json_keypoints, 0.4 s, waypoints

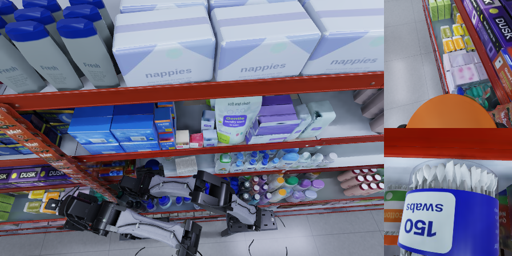R 249 191 86, 77 0 -63, -1 100 -2, 72. L 58 443 213, 21 77 -60, 97 -25 3, 68. Camera -84 11 980, 51 -1 -86, -6 -100 -2
{"right": {"points": [155.7, 191.6, 162.4, 249.1, 144.9, 87.4, 247.9, 237.1, 85.2]}, "left": {"points": [32.6, 350.6, 285.6, 100.7, 431.9, 214.3, 15.6, 453.6, 211.8]}}

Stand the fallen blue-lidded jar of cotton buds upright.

{"right": {"points": [158.8, 193.2, 164.8, 252.6, 149.8, 89.7, 251.5, 237.1, 88.7]}, "left": {"points": [32.5, 350.6, 285.6, 98.5, 432.4, 214.2, 17.5, 452.9, 211.8]}}
